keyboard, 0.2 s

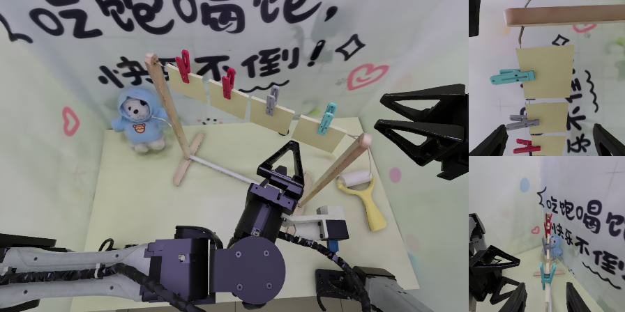R 196 235 166, -90 11 42, 42 1 91, 41. L 84 334 141, 43 4 90, 0 100 -5, 85. Camera 754, 0 91 41, 100 0 0

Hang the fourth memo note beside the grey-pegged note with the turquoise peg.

R> a1 r1 s1 L> a1
